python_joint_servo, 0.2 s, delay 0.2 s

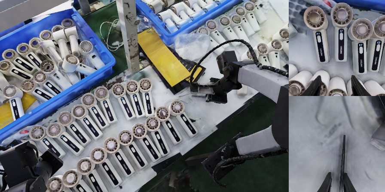R joints -28 92 47 -44 -10 -78, 230 -381 8, 8 15 -98, 77 -64 -3, 22. L joints -9 85 62 -42 -9 -20, 345 260 117, 42 9 -90, 22 -98 1, 51. Camera 150 1 761, 30 -20 -93, -56 -83 -1
right.servo_j([-0.496, 1.611, 0.815, -0.772, -0.172, -1.363])
right.gripper.move(0.022)
left.servo_j([-0.165, 1.491, 1.079, -0.736, -0.158, -0.354])
left.gripper.move(0.051)

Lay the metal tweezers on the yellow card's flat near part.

right.servo_j([-0.475, 1.626, 0.807, -0.724, -0.131, -1.331])
left.servo_j([-0.118, 1.385, 1.145, -0.877, -0.154, -0.300])
